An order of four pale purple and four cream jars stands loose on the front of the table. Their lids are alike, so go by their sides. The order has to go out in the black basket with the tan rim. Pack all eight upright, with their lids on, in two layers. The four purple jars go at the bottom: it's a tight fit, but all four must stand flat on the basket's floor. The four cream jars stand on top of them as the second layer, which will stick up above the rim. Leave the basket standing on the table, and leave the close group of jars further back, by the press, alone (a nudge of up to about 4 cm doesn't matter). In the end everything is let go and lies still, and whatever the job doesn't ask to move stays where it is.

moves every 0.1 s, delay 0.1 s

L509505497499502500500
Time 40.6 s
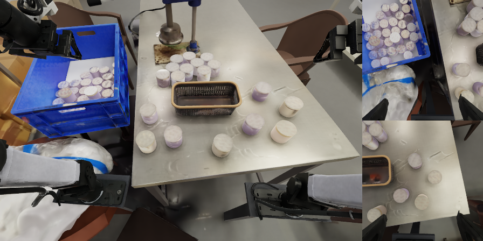C556 R593566330502588548600501494092 L420567341502589546600501494092

L519510494498503500500
L529514490498505500500
L533513488499504500500
L532512486499503500500
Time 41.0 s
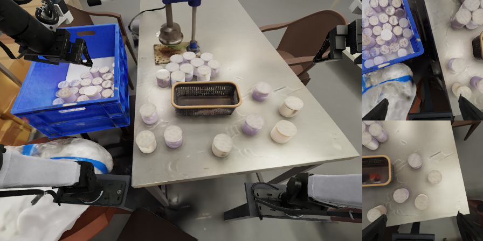C556 R593566330502588548600501494092 L427573339505591541599500486092

L532513487499502500500
L532514488499501500500
L532514488499501500500
L532514488499501500500
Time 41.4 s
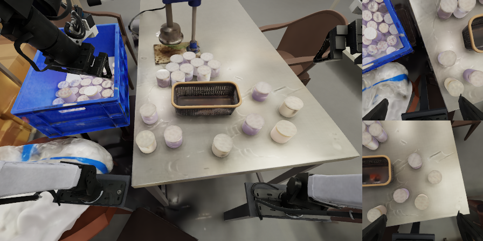C556 R593566330502588548600501494092 L440579334508592537597500478092

L532515488499501500500
L531514488499500500500
L531515488499500500500
L532515489498500500500
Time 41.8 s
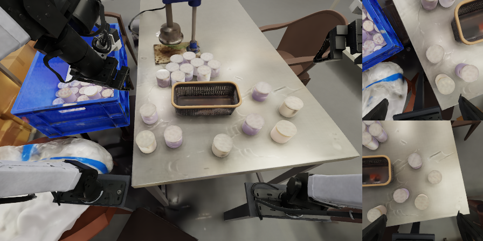C556 R593566330502588548600501494092 L452585330510594533596500470092

L531516489498501500500
L532519490497501501500
L533521490497501501500
L532521491497501501500
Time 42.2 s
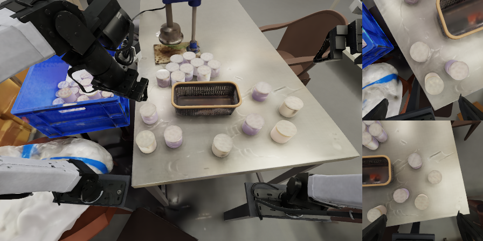C556 R593566330502588548600501494092 L464591325512595529593500464092

L532521491497501501500
L532521490497501502500
L532522490497502502500
L532523490497502502500
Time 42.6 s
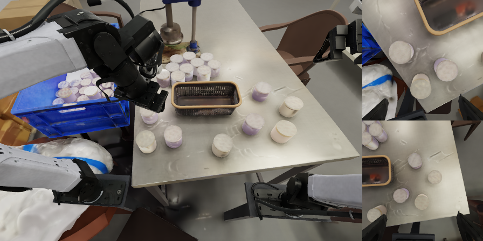C556 R593566330502588548600501494092 L476598322512596525591499458092

L532524490497502502500
L531524490497502502500
L528526490497502502500
L523526492497502501500
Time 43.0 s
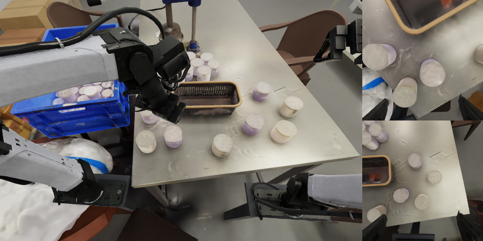C556 R593566330502588548600501494092 L488607318512597520588499452092

L519524493497502501500
L513519494497501501500
L506517494496500502500
L500516495496499502500
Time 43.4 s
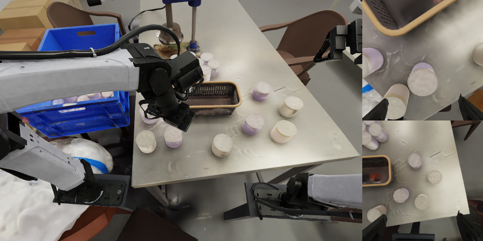C556 R593566330502588548600501494092 L493613317510598518586500450092

L499515496496499501500
L498513497496499501500
L499511497496499501500
L499511497496500501500
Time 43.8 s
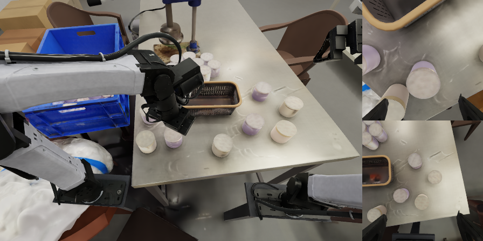C556 R593566330502588548600501494092 L492617316508598516586501450092

L499511498496499501500
L498511499496499501500
L498509500497499500500
L499506500
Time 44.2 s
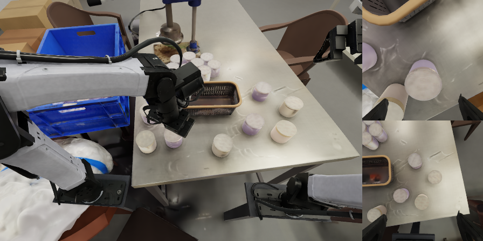C556 R593566330502588548600501494092 L491620315506599513587501450092

L499503500
L500502500
L500502500
L500502501
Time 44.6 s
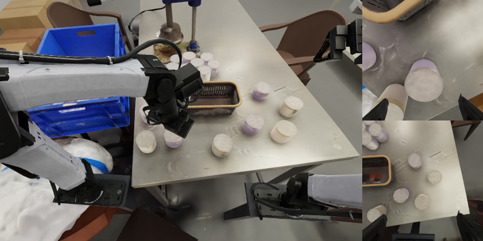C556 R593566330502588548600501494092 L491621315506599512587501450092

hold
hold
hold
hold
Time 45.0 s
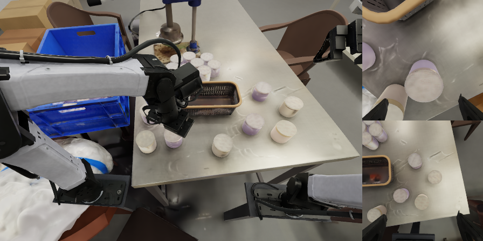C556 R593566330502588548600501494092 L491621315506599512587500450092

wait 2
L500508495500501501500
L500514491499502501500
L499515489499502502500
L499513493
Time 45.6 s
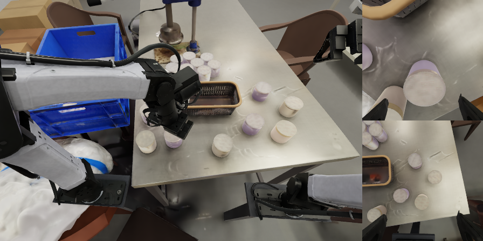C556 R593566330502588548600501494092 L490624315506599511587500450092

L500511496500500501500
L500510498
L499509499
L499507500
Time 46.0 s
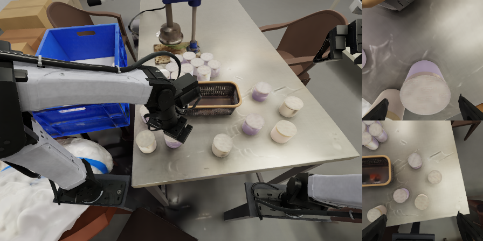C556 R593566330502588548600501494092 L490628314505599510587501450092

L501506501501499500492
L504506501501500499492
L504504501
L502502500
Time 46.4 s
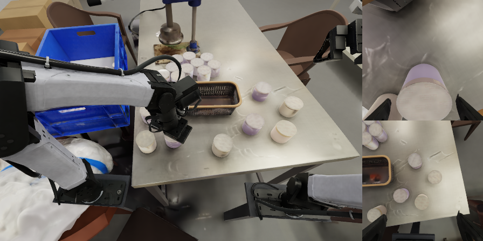C556 R593566330502588548600501494092 L491630314506599511587500450085

hold
hold
hold
hold
L507490503503500496474
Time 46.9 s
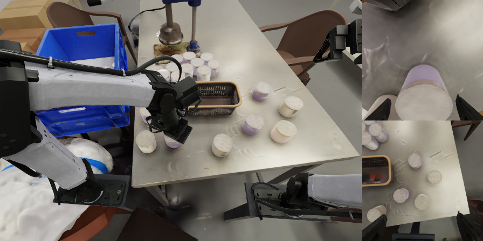C556 R593566330502588548600501494092 L491631314506599511587500450085

L512481507505500493474
L511481507504499494488
L510482507504499494493
L510482506504499494493
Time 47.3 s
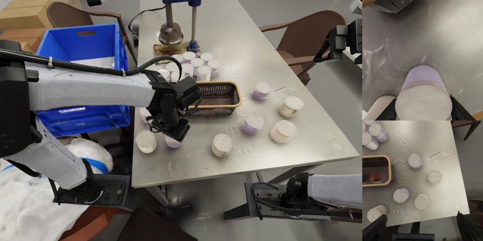C556 R593566330502588548600501494092 L491631315507599511587500450066

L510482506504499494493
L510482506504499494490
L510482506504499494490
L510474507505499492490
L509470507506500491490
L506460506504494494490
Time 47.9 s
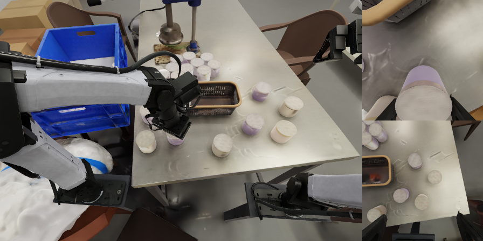C556 R593566330502588548600501494092 L493626316512598515587497450066

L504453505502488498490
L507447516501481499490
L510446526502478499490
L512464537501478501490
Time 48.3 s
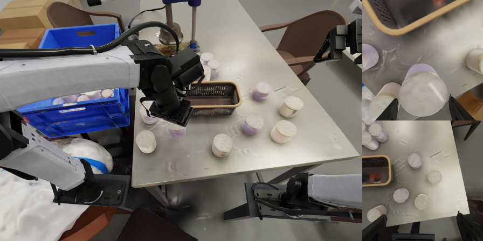C556 R593566330502588548600501494092 L496604319516597518592492462056

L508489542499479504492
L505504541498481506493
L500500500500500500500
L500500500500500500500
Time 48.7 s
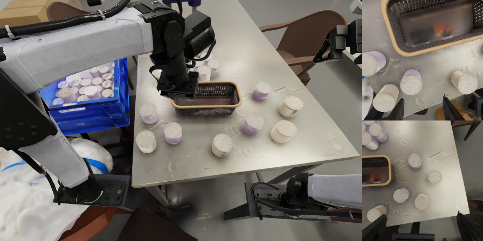C556 R593566330502588548600501494092 L500599329513597520597492478049

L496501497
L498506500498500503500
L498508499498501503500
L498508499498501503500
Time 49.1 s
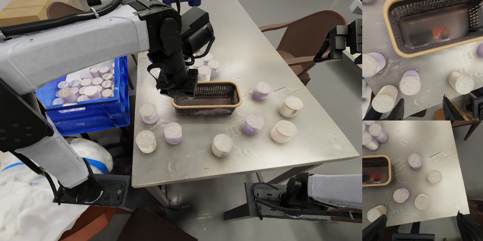C556 R593566330502588548600501494092 L500597329515596522597490478049

L495514493497501504540
L492520487497502505540
L486531479496503507522
L482537473496504508500
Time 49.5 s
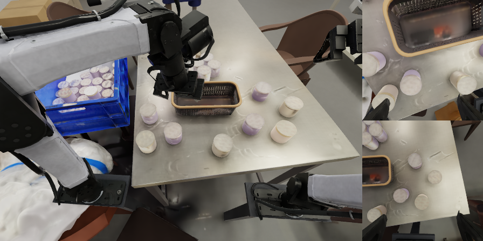C556 R593566330502588548600501494092 L499601327513597520597492477090

L483531475497503507500
L485531480498503506500
L487531484499502506500
L486532485499502507500
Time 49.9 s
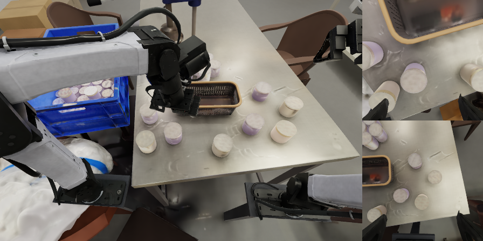C556 R593566330502588548600501494092 L496609321510598517596494474091

L488524489499501506500
L487520493498500506500
L487518496498500506500
L486520496497500506500
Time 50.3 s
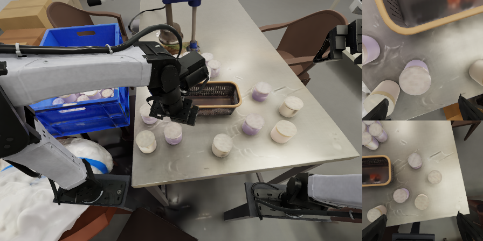C556 R593566330502588548600501494092 L495615318507599515596497473091

L487520496497500506500
L487521496497500506500
L487521496496500506500
L487522496496500506500
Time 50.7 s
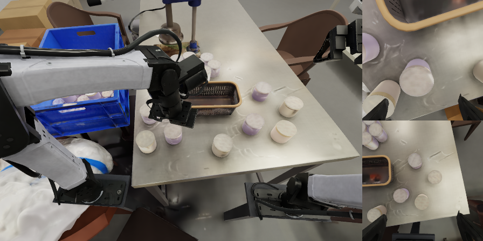C556 R593566330502588548600501494092 L493617318506599514596498473091

L487522497495500506500
L487521496495500506500
L488520496496500506500
L490519496496501506500
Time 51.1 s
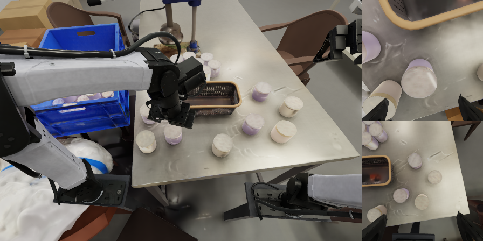C556 R593566330502588548600501494092 L492618318505599514596499474091

L490517496496501505500
L490517496496501505500
L490516496496501505500
L492513497497501504500
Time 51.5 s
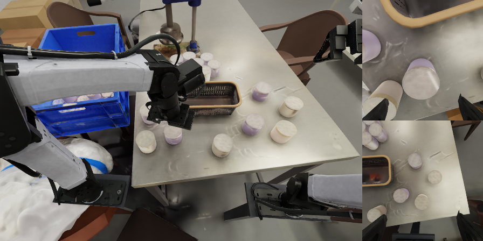C556 R593566330502588548600501494092 L491620318503599513596500473091

L496508498498501503500
L498503499
hold
hold
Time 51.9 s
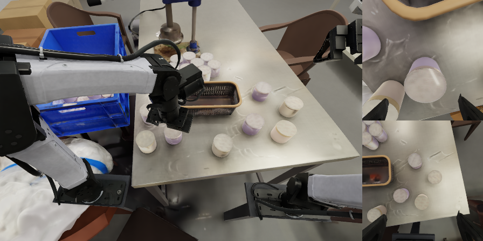C556 R593566330502588548600501494092 L490623317500599511596503472091

hold
L498507498
L496514497
L495515496499499501500
L496513497
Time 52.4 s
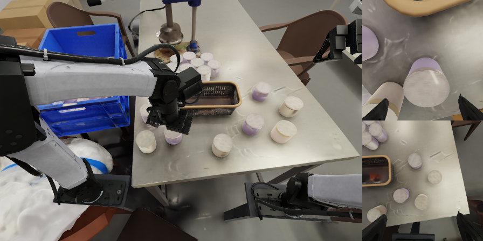C556 R593566330502588548600501494092 L489626317500599510596503472091

L499511500
L499511500
L499510499
L500508499
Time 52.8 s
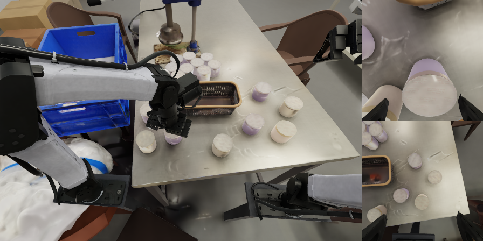C556 R593566330502588548600501494092 L488629316499600510596503472091

L502507501500500500493
L504506502501500499493
L504505502
L502503500
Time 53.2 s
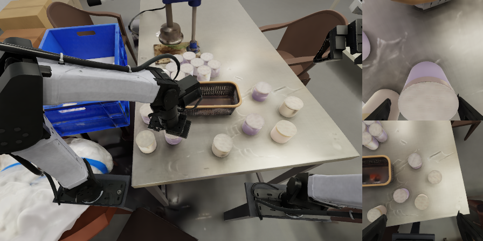C556 R593566330502588548600501494092 L489631317500599510596503472085

L501502500
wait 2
L504499501
L507496502
L507496503
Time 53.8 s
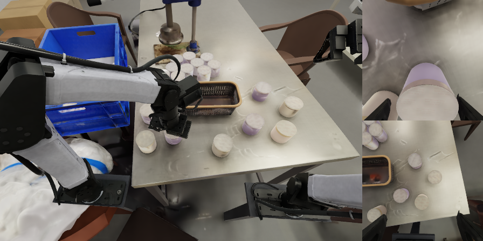C556 R593566330502588548600501494092 L489632317500599510596503472085

L508493503
L509491504502500497500
L510491504502500497500
L509491504
L508491504
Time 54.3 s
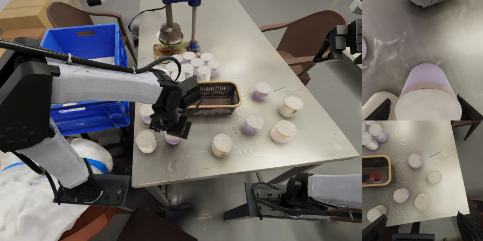C556 R593566330502588548600501494092 L489633317499600510596504472085

L507492504
L504495502
L502497500
hold
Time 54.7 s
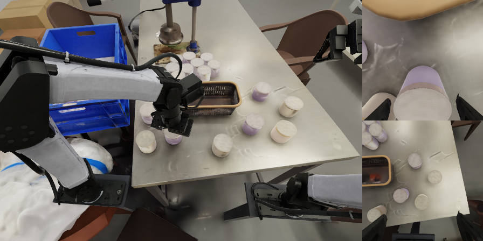C556 R593566330502588548600501494092 L491631318501599511596502472085

hold
hold
L506490504502500497473
L512480508504500494473
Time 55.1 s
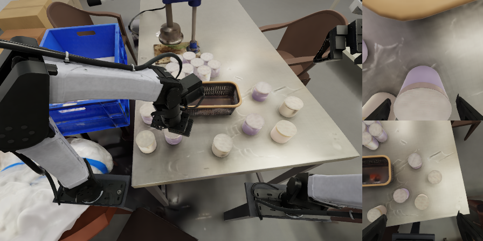C556 R593566330502588548600501494092 L491631318501599511596502473071

L511482507504500494488
L507487505503500495493
L503490502502500497493
L502491502502500497493
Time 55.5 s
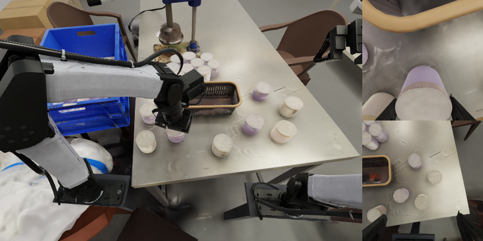C556 R593566330502588548600501494092 L493629319503599512596500473066

L503491502502500497490
L503491502502500497490
L503483503504500495490
L504476503505500493490
L505460506504495495490
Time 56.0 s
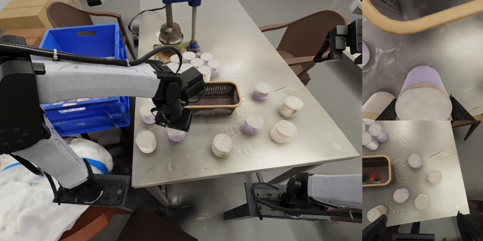C556 R593566330502588548600501494092 L494626320506599514596498473066

L505449508502491498490
L512446524502487499490
L516450538503484500490
L517476548502485502490
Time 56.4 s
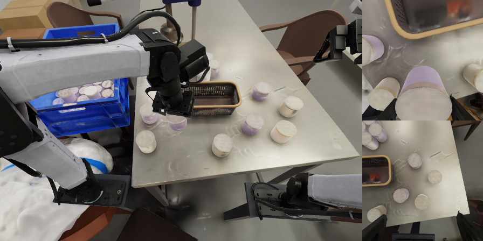C556 R593566330502588548600501494092 L496606322509598516598494480066

L512501550500486505490
L509513548499487507490
L505513535500491506490
L506512536501491504490
